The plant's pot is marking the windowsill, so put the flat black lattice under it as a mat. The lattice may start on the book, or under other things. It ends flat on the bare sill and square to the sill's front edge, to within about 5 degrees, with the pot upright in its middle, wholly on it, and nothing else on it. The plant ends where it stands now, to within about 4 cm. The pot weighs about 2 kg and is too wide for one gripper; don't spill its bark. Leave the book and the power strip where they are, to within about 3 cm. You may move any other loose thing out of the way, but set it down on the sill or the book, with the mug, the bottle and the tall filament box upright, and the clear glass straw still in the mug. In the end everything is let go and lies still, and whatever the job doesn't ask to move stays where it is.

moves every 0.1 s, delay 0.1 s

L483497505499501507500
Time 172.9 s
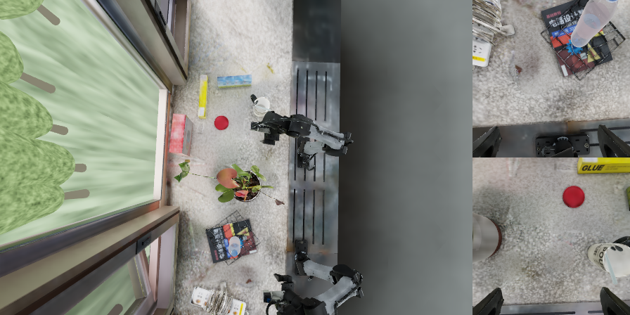C586 R531783300454589504509500600093 L543784121456590505508498600093

L467494510498501513500
L452495522499503518487
L443494529501503521487
L439493535503502522482
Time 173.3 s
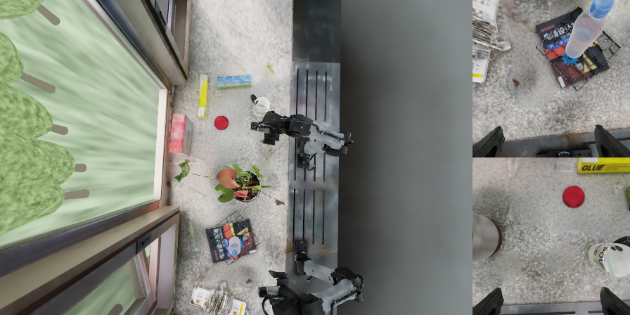C586 R531783300454589504509500600093 L533786128447585508516501599081

L437491537504501523489
L438490538505500522489
L440491538506499521495
L450498533505499516500
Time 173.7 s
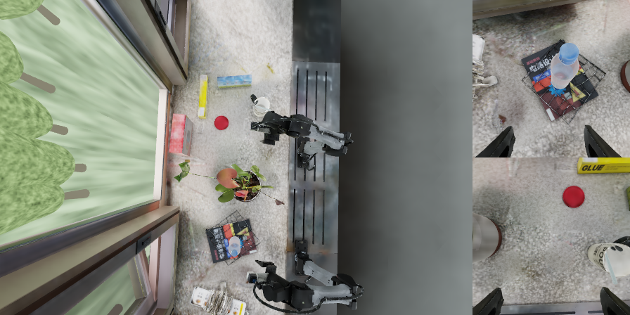C586 R531783300454589504509500600093 L517788142435575515523500597065

L459504527504499512500
L468510517503499507500
L473513510502498504500
L481507504501498504500
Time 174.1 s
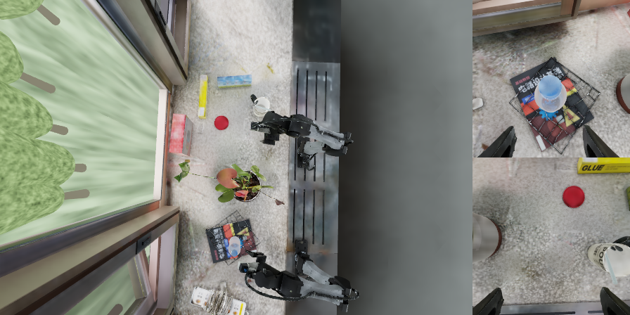C586 R531783300454589504509500600093 L508793149432571517524499597065

L488500502501499504500
L493495501501499504500
L494494501501499503500
L496495501
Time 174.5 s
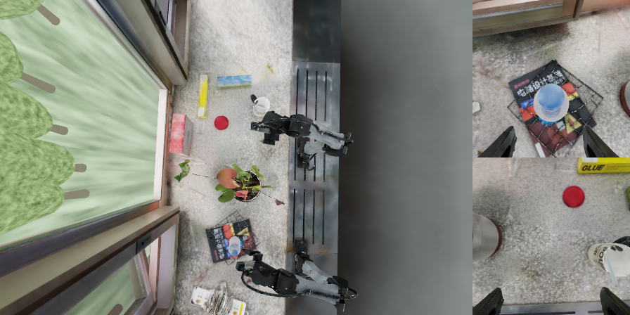C586 R531783300454589504509500600093 L505794150431570517524499597065

L496496501
L497496501
L497497501
L498498501
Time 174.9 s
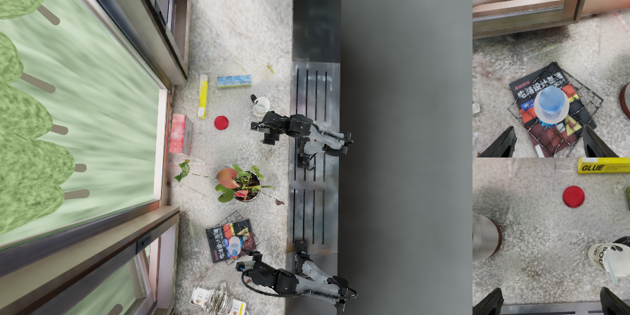C586 R531783300454589504509500600093 L505794150430569517523499597065

L499498501
L500498500
L500498500
L500498500
L500498500
L500498500
L500498500
L500498500
L500498500
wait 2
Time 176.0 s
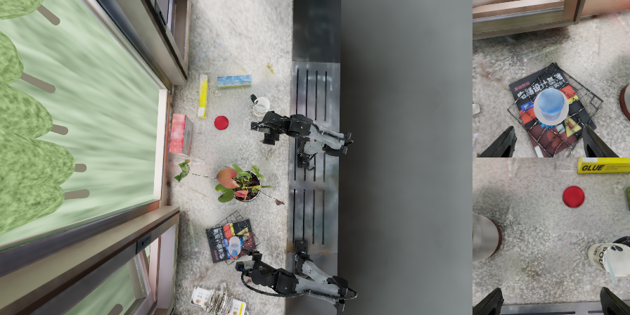C586 R531783300454589504509500600093 L504793150429569517523499597065

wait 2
L492503503500500502500
L483505506500500503500
L479512507
L479520507500500500500
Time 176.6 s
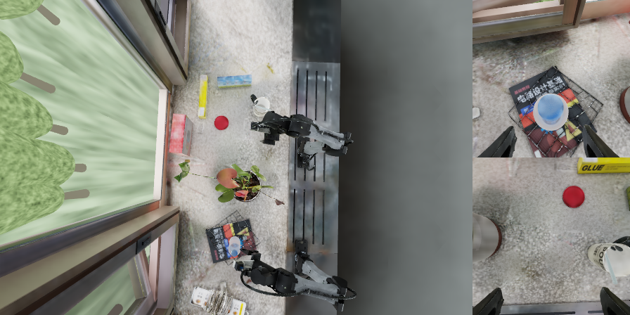C586 R531783300454589504509500600093 L501794151428567517523500597065

L482523505500500498500
L485525504
L491521503
L497517501
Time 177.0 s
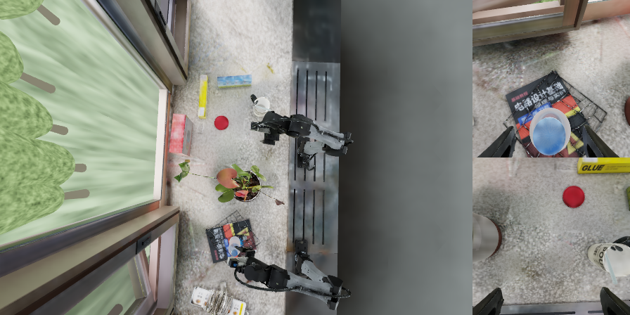C586 R531783300454589504509500600093 L496798153428567517523500597065

L500512500500500498460
L501511500500500498460
L502511500500500498460
L502512500500500497469
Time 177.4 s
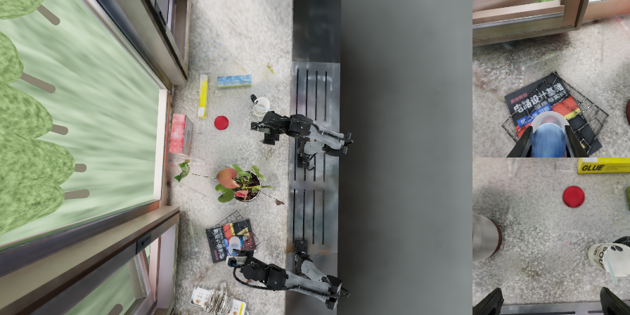C586 R531783300454589504509500600093 L495798153428567517523500597030

L502511500500500497470
L503511500499500497470
L503507499499500497490
L504502499499500496490
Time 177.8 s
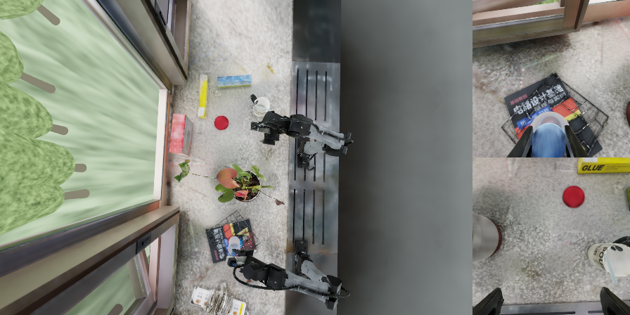C586 R531783300454589504509500600093 L495798153427566518523499597030

L504494499499500496490
L504486500499500496490
L503487500499500497490
L503487500
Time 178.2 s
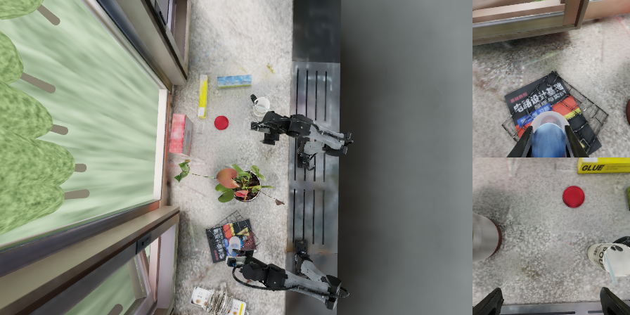C586 R531783300454589504509500600093 L495798153430569517523499597030

L502487500
L501487500
L501487500
L501487500
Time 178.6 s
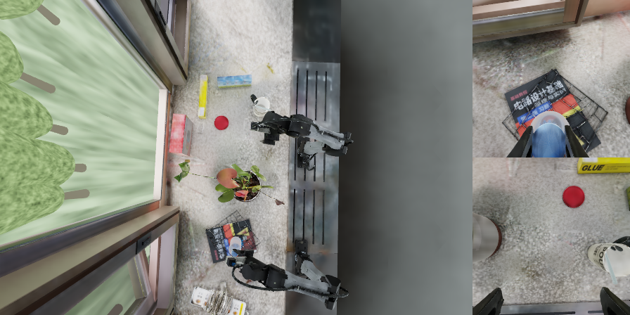C586 R531783300454589504509500600093 L496798153431570517523499597030

L500488500
L497488501501500503490
L496488501501500504490
L495488501501500505490
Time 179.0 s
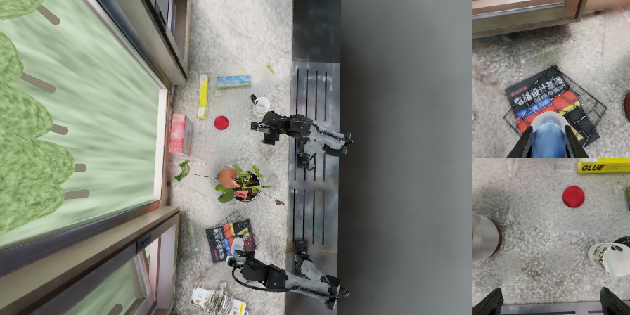C586 R531783300454589504509500600093 L497797152432572516523500597030

L495490501501500505490
L495492501501500504490
L495492501501500504490
L496493501501500504490
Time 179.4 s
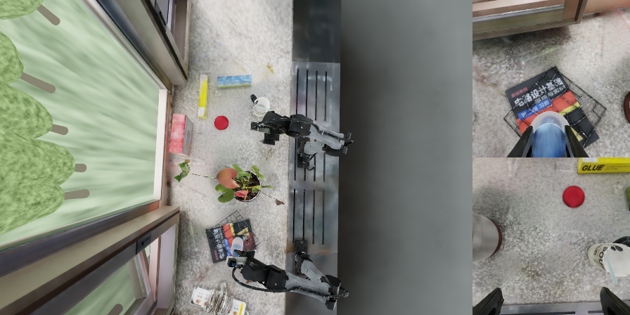C586 R531783300454589504509500600093 L496797153431571517523500597030

L497494501
L498496500
L500497500
hold
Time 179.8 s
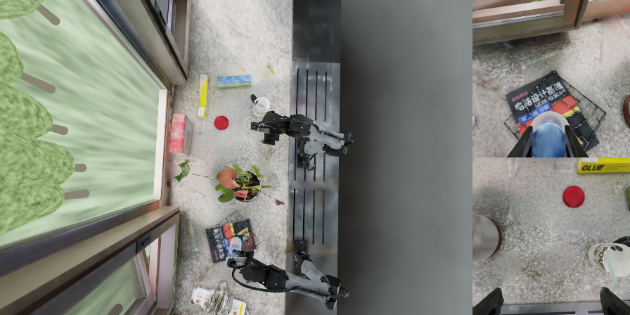C586 R531783300454589504509500600093 L495795153429569517523499597030

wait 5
L509497490500497498490
L516494480499494497490
L523493468499491497490
L527493460499488497490
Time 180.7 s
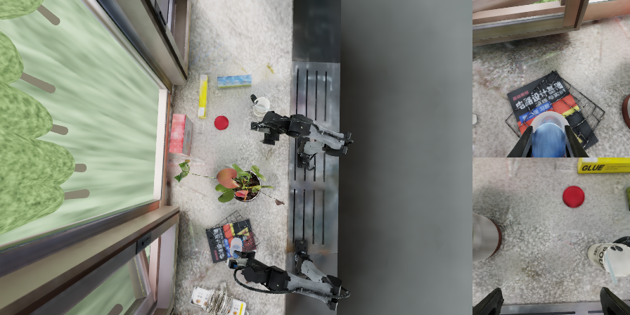C586 R531783300454589504509500600093 L498792150429568516521499598030

L529499453499486497490
L532508451499485496490
L533519451500485494490
L534524452500486492490
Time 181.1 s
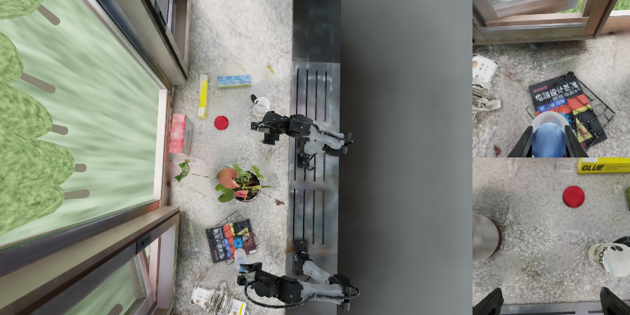C586 R531783300454589504509500600093 L507786135423564504505499600030

L531525455500487492490
L529524458501488493490
L527526462501490494490
L526529465501492494490
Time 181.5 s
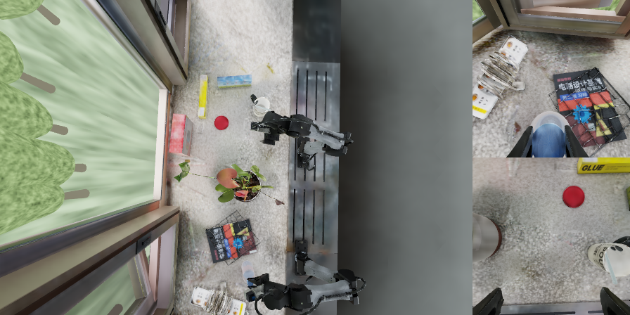C586 R531783300454589504509500600093 L516788119424564490486499599030

L524531467501493494490
L522532470501494495490
L520532471501495496490
L518530471501495497490
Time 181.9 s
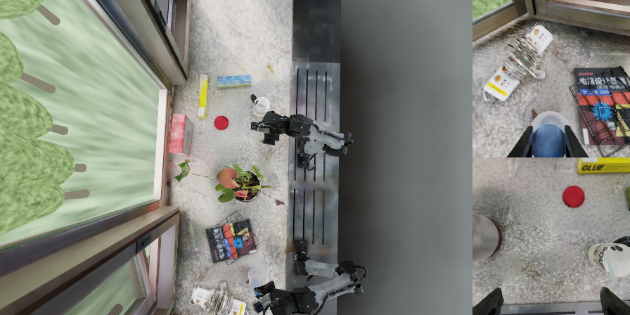C586 R531783300454589504509500600093 L524794106427566480473499596030

L513530477501496497490
L508531483501498497490
L503532494501501497490
L501531498502502497490
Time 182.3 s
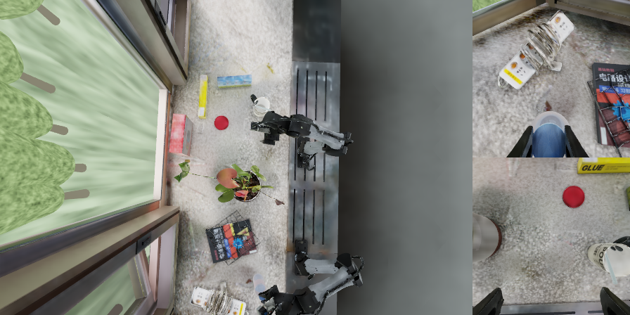C586 R531783300454589504509500600093 L529801099430567474465500594030

L499522501502503498490
L498514501501503499490
L497510501
L497510501
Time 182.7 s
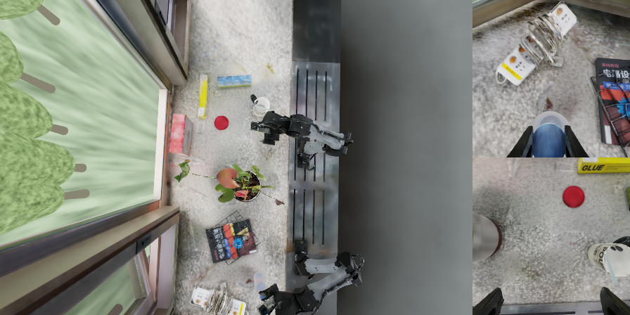C586 R531783300454589504509500600093 L529804099430567474466500594030

L498512501502502498490
L499514502502502497490
L500513502502502497490
L499509501502501498490
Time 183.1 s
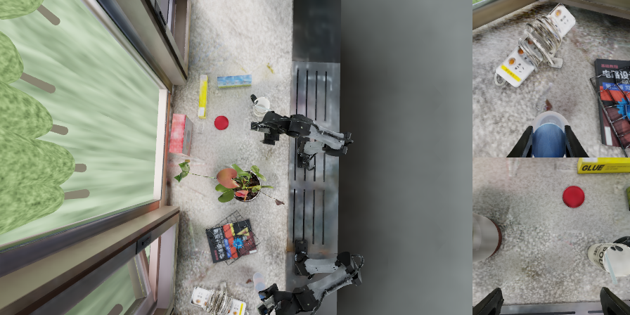C586 R531783300454589504509500600093 L529806099430568476467500594030

L499505500
L500504500
L501504500
L502504501
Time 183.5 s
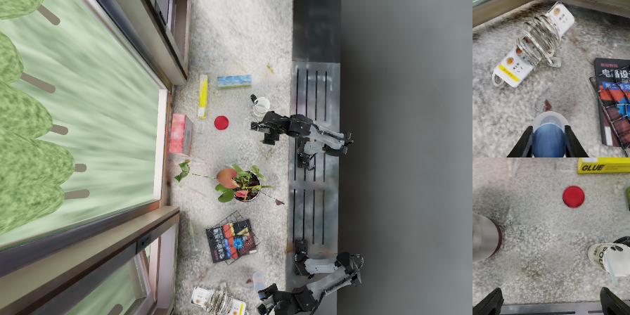C586 R531783300454589504509500600093 L528806099430567476467499595030

L502504501
L502504501
L502504501
L502504501
L502504501
L502504501
L502504501
L502504501
L502504501
L502504501
L502504501
L502504501
L502503501
L501502501
L500500500500500500490
L500500500500500500530
L500500500500500500530
L500500500500500500526
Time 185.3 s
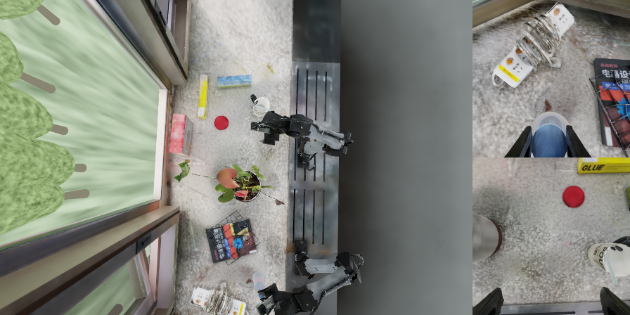C586 R531783300454589504509500600093 L528807099430568477467499595058

L499496500
L499496500
L499496500
R498504495497504498500 L511491505501500498500
R497508490494507496500 L523486511503501495500
R494513483489510494500 L526474523505503495500
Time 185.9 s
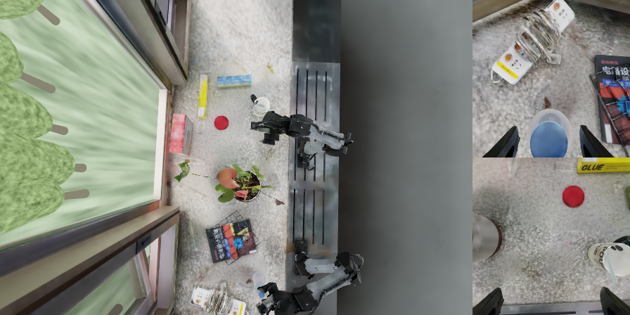C586 R531783299454589504511501599093 L531807100432570478467498594059

R493517477486511493500 L524465532505506497500
R493520471482512492486 L508477549507513495500
R493521465479513492486 L494494563509518492500
R494521462479512492481 L487509570509519488495
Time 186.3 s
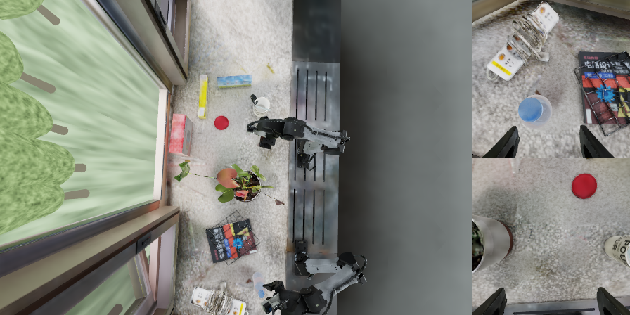C586 R528789292461592496520513597080 L533796114430571491482495598059

R493520462480511493488 L486514567506516486495
R493519463485510494483 L484511564502512488494
R492518465489509495489 L483505563499510492500
R491517466496508496484 L480501563497506497495
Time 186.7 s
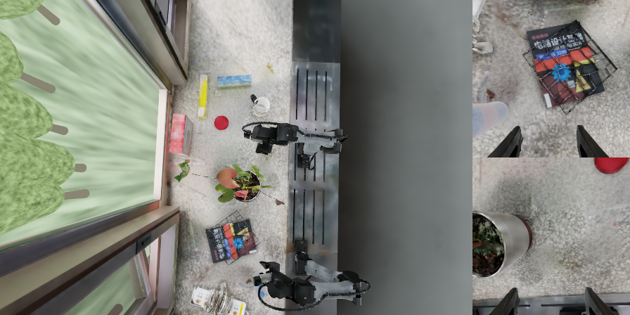C586 R527796281468594485530524592059 L528803140445583512507490599052

R491517468502507496489 L477497563495504502500
R490516469508506499485 L473493565496501507495
R490515471513506501491 L470491567497499511500
R490512472516505504495 L470489569499497515500
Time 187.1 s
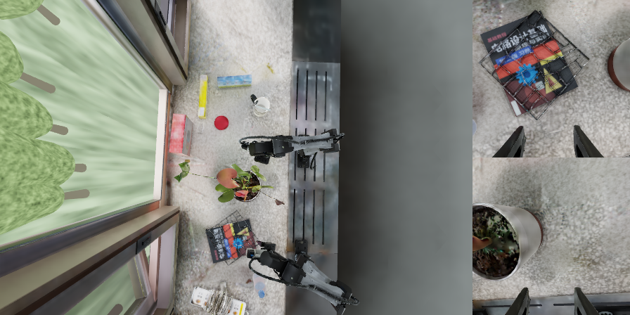C586 R526801268472595489530520593040 L524806165449585515521496598046

R489510472517504507500 L471487571501496517500
R489509474516503509500 L473485572504495519500
R489509476514503510500 L475483573507495521500
R488510480511502510500 L478486574509495521500
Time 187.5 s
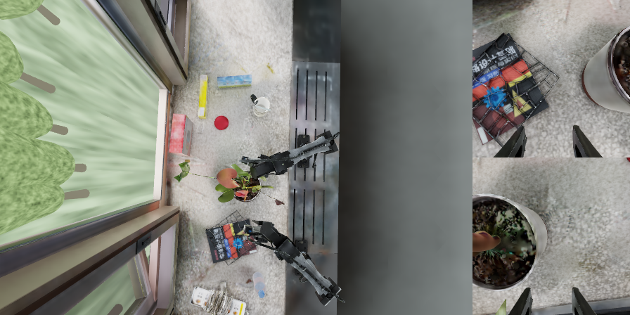C586 R525804256467594502526507596040 L519807190440578517526499597046

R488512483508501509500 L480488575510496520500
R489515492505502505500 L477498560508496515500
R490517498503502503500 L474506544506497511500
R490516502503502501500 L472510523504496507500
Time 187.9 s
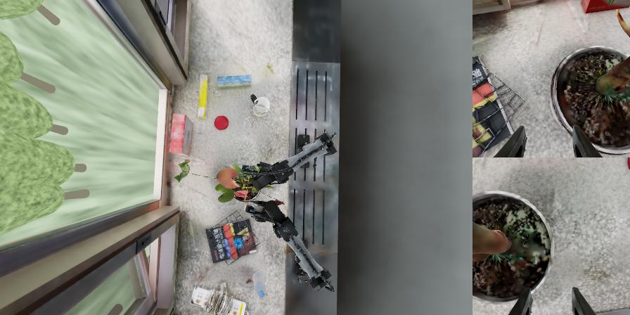C586 R523809252462592507524503597040 L516811212432570523529497596046

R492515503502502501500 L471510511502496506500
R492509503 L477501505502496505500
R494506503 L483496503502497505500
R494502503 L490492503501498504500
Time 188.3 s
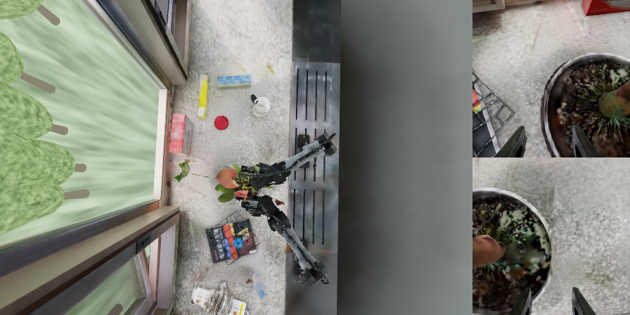C586 R523812251463593507525502597040 L511816214431569522526496596046

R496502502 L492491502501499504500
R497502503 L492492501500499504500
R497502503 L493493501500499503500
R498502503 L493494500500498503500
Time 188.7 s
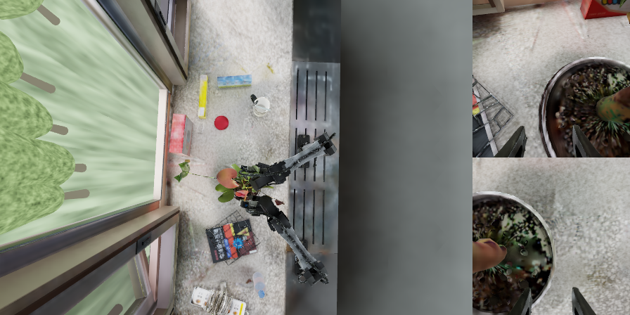C586 R522812252462592508525502597040 L510814215430567523527495596046

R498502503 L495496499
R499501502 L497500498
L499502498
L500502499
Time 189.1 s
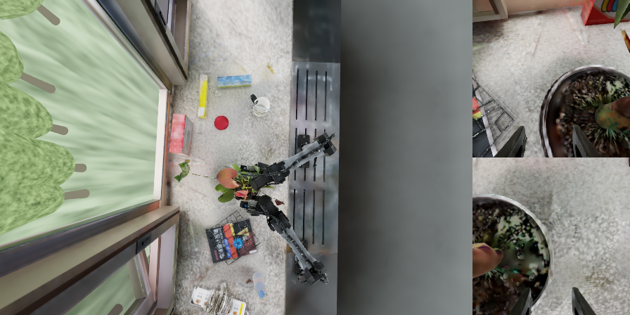C586 R521813252462592509526501597040 L509813215428566522525495597046

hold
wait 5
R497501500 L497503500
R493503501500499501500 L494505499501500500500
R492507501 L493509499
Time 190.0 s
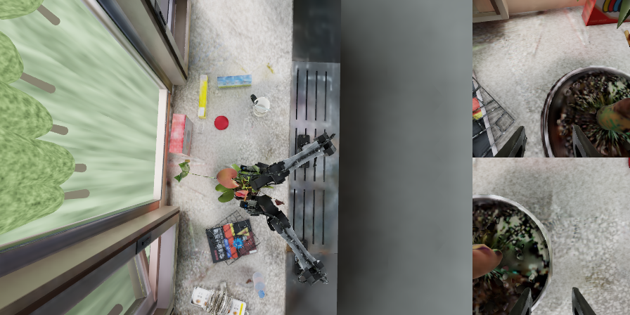C586 R521813252462592510526501597040 L508814215427566521524496597046

R493509501 L495512499
R496511500 L499517500
R497512499 L502520501
R499512499 L502521501
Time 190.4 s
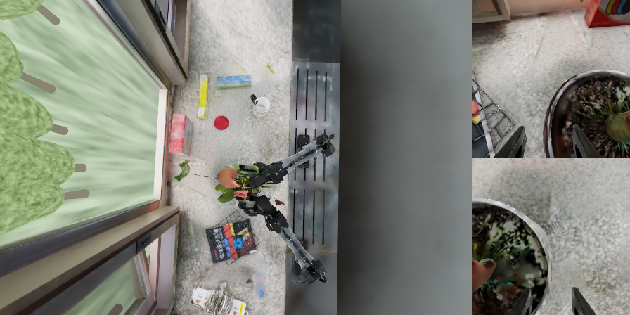C586 R520817253462592510526501596040 L506816214427565521524495597046

R499513499 L503521500
R500512500 L503521500499501499500
R500511500499499501500 L503521500
R499505499 L502515500499501499466
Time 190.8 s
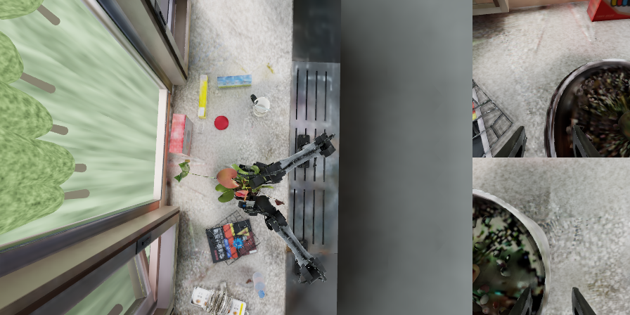C586 R520821253461592510526501596040 L506821214426564521523495597046

R501505500 L504515499498501498466
R503505501 L505515497497501497483
R504505501 L506516498497502496500
R504505501501498497500 L506516498497502496500
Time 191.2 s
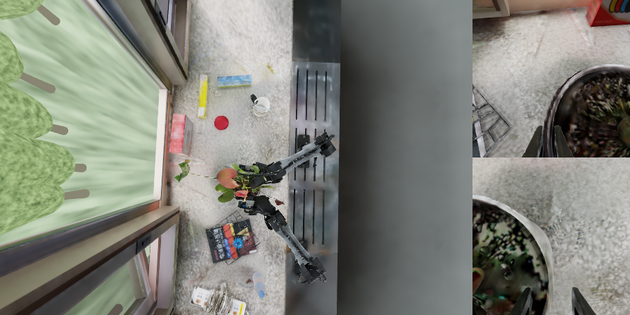C586 R519821253460591509526502596040 L506820214425563521523494597012

R504505501501498497500 L507516498497502496500
R504505501501499497461 L507518498497502496500
R505505501500499497461 L507521498497502495500
R505505502501499497483 L507521497496502495487
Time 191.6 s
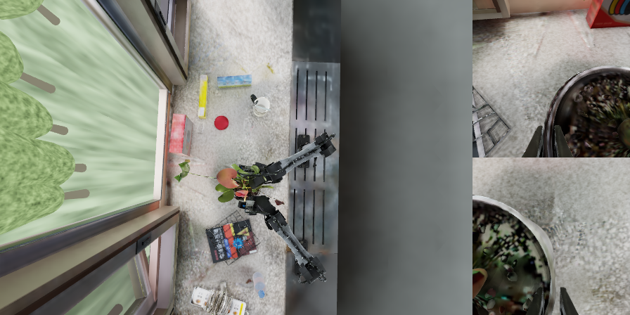C586 R518821252459591508526503597011 L505820215424561522523493597012

R506505504502499496490 L508521497496502495487
R507505503502499496490 L508521497496503494491
R507505503502499496490 L508521497496503494491
R507505503502499496490 L509521498495503494491
R507505503502499496490 L509521498495503494491
R507505503502499496490 L508521497495503494491
R507505503502499496490 L508521497496503494491
R507505503502499496490 L508521498495503494491
R507505503502499496490 L509521498495503494491
R507505503502499496490 L509521497495503494491
R507505503502499496490 L508521498495503494491
R507505503502499496490 L509521497495503494491
R504501502501499498490 L505508498497502496491
R502498501500500499490 L502497499499501498491
R500496500500500500490 L500489500500500500491
R500496500 L500489500
R500491500 L500483501
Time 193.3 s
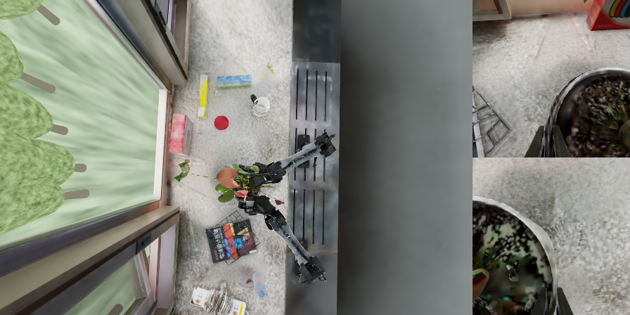C586 R518821252459591508526503597011 L505820214423561521522494597010

R500487500 L500476501
R500482500 L500471501
R500476500 L501467501
R500474500 L500466501502501502491
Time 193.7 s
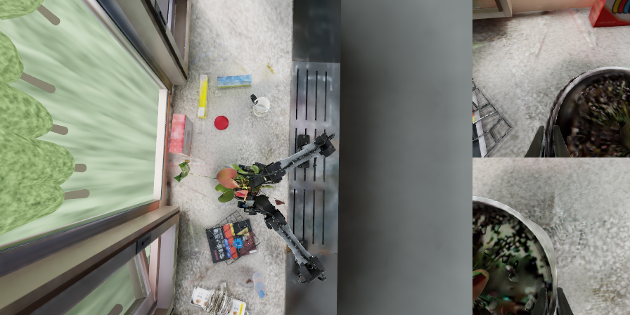C586 R519821252461592508527503596011 L505820214425564519521496598009

R499471501 L499465501503501503491
R498469501500499504490 L498464502504501504491
R497468501500499505490 L497464502504500505491
R496469501500499506490 L496464502505500505491
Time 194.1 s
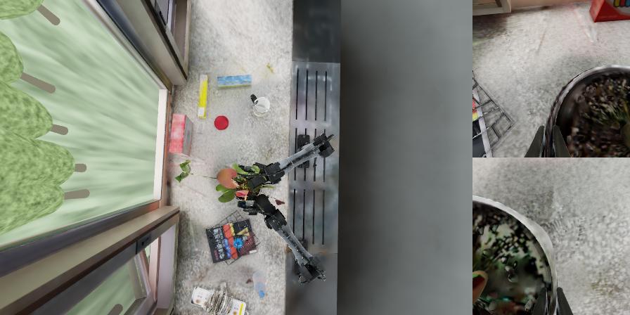C586 R520821252464593509527501596011 L506820214427566519522496598009

R495469501499499506490 L496464502505500506491
R494469501499499507490 L495464502505500506491
R493469501499499507490 L495464502505500506491
R493469500499499507490 L495464502505500506491
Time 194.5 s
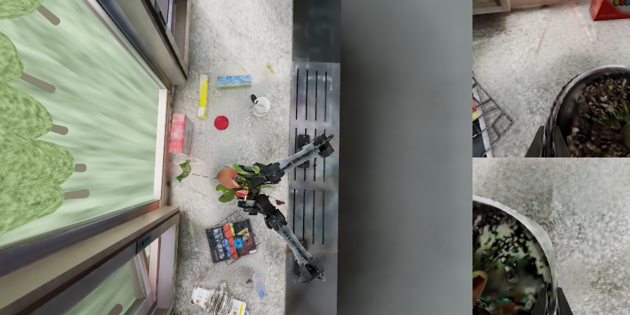C586 R520821252465593509527501596011 L507820214428567519522496597009

R493470501500498508490 L494465501505499507491
R490472499499498509490 L492466500505499508491
R488475498499498510490 L491468498504498508491
R489479497499498509490 L491471498504498508491
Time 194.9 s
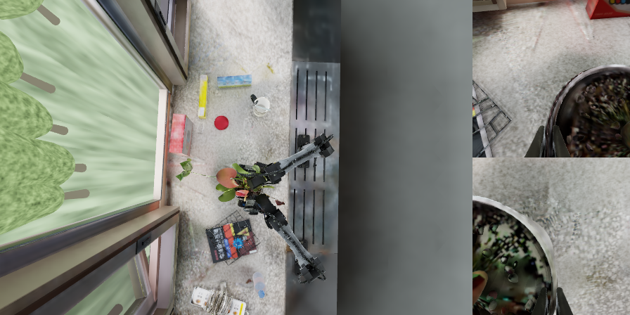C586 R521818253466594510528500596011 L507818215429567520523495597009

R490483497498498508490 L492476498503499507491
R493488498499499507490 L494481499503499506491
R495491500499499505490 L495485501503500504491
R495493500500499504490 L496488502503500504491
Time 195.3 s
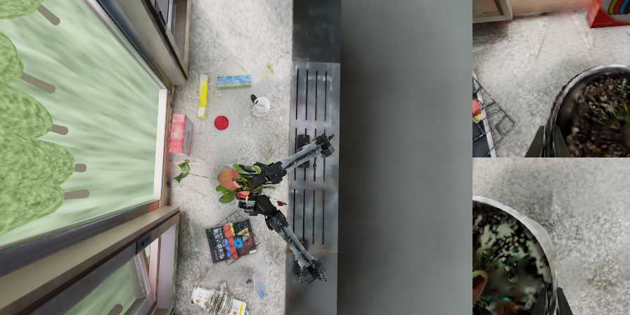C586 R520815252463593509527502596011 L506815214426565519522496597009

R496494500500500504490 L496488502504500503491
R496494500500500504490 L496488502504500503491
R497494502500500504490 L497488504503500503491
R498494504500501504490 L498489506503501503491
R501495507500502504490 L499489509503502503491
R504496510500502503490 L500490512503502503491
R508498514500504503490 L503492517503504502491
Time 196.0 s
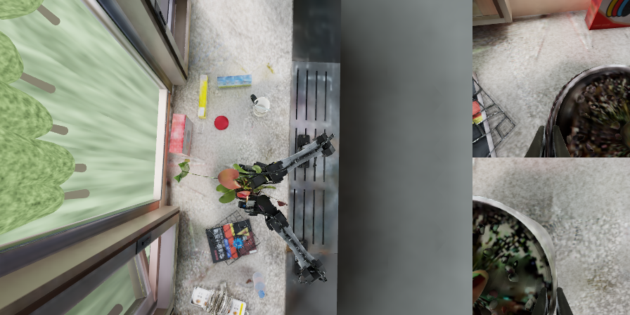C586 R520813253461592508527503596011 L506813215426564520523496597009

R512501518501505502490 L506495522503505502491
R518505524501507500490 L508499528502507501491
R520508528502508499490 L509501533502508500491
R524510535502511498490 L511504541501510500491
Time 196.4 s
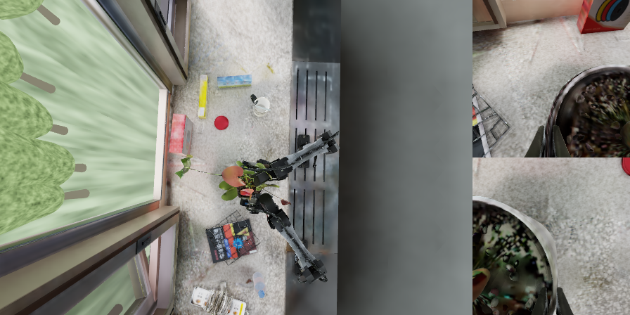C586 R524810257458590508530506595011 L508810220425562524527495596009

R528513539503512497490 L513507547501511499491
R532515542503513495490 L516510550501512498491
R534515543504514495490 L517511552501513497491
R526516533504511495490 L512511540501510497491
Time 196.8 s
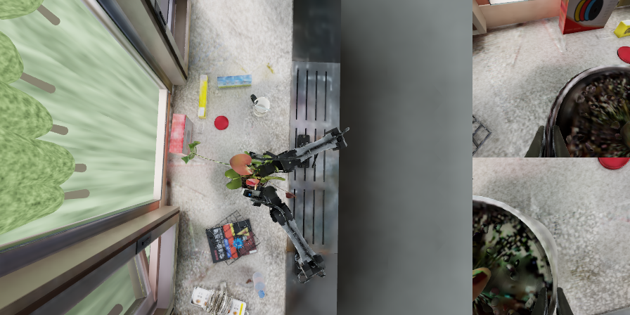C586 R532809268458590511538507592011 L513809232427561532536495593009

R526516532503511495490 L513512540500511497491
R527516533503511495490 L513512542500511498491
R523516529503510495490 L511512537499510498491
R526516531503510494490 L514513541500510497491
